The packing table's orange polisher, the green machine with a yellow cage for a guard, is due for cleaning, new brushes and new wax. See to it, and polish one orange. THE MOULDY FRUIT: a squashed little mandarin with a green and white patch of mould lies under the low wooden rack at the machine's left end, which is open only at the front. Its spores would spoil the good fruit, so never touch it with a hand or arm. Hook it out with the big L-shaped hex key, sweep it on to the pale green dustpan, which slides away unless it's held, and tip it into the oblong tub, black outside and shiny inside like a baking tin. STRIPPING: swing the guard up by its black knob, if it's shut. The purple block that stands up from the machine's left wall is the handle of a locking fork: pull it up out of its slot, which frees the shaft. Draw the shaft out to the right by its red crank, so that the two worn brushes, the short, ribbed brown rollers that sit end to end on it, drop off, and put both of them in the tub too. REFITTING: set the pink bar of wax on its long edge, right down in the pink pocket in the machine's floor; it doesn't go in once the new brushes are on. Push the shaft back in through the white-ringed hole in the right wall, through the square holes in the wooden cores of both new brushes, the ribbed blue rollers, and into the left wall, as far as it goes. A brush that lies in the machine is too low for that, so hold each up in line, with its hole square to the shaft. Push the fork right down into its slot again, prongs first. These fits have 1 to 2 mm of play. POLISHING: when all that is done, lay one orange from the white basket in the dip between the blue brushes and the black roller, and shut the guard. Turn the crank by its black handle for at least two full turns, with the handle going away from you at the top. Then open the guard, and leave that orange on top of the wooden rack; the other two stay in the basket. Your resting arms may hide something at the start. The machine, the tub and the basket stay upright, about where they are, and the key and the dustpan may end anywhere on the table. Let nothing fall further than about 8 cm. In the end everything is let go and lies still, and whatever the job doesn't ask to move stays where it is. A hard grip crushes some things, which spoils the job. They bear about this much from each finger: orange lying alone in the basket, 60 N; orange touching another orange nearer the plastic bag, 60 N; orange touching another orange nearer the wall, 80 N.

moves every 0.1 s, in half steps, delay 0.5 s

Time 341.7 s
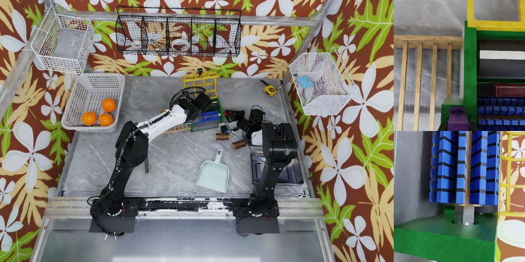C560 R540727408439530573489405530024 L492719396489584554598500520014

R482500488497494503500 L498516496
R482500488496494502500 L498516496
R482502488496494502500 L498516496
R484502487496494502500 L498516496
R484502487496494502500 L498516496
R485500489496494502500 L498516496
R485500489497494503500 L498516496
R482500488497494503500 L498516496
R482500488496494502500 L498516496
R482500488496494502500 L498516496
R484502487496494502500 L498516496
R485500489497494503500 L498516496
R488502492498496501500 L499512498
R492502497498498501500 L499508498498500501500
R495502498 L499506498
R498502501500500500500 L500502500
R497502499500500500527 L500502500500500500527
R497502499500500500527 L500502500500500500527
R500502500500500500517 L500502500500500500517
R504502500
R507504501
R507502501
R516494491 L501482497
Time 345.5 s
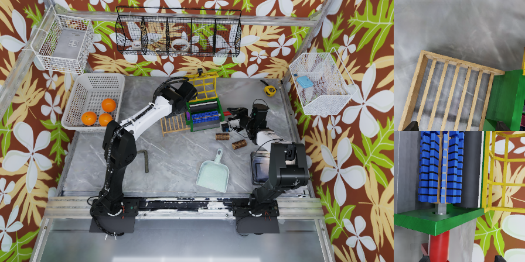C560 R541714398447550569484414549050 L471708400480584550589494545066

R515520463457522481500 L420476510505466487506
R517522463455522480500 L417480508505464485506
R515522463457522479500 L422480506505466485500
R516532461454522478505 L418482506505464487500
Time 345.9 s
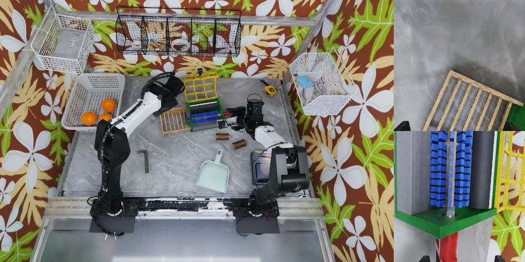C560 R539714396456565562481426564050 L457706403476584548579488560079

R517542456451522477505 L418484506505464487500
R519542457452522479500 L422486504505468487500
R519540457452522479500 L420490505505466487500
R518538456453522476500 L418492506505466487500
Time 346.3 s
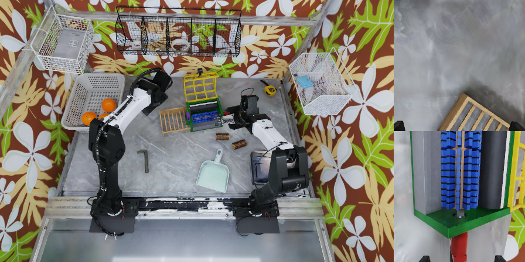C560 R538712394465576555482437575050 L444706406472585544566484573085

R517536456454520478500 L425492507505466487500
R517536452454520478500 L422496511507466486500
R519536451453520476500 L422500515507464486500
R519534453456518477500 L427502517505466487500
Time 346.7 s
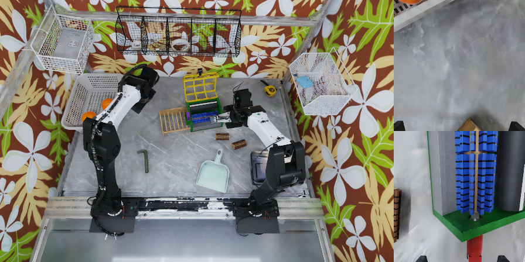C560 R536714391474587543484452586055 L430706409469586540552480583085

R519534453456516477500 L425506523505466487500
R521532450458516476500 L425512523504466488500
R520528455461516479500 L432514518502470488500
R520524455464512480500 L434516519500476489500
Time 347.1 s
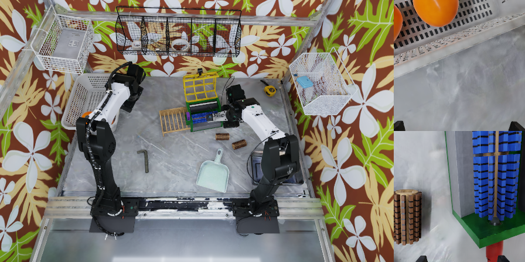C560 R535716388483594529488468594055 L417707410466587536535476591085

R522520458469510483500 L444516517501482491500
R523518462472508484500 L451516518501486493500
R520518466476506484500 L464514513500490494500
R520516470479506487500 L472510516500494496500
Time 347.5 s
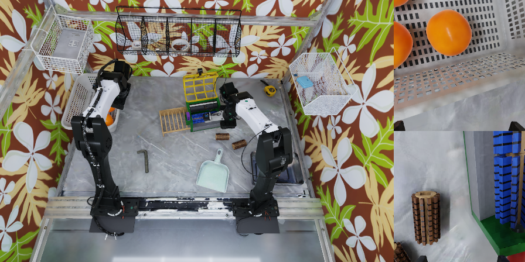C560 R533719386491598517493483598055 L404708414465588533517472594085

R521516472482504488500 L477508518
R522514474482504488500 L480508515
R519512479485502489500 L480508515
R519512479485502489500 L482506514
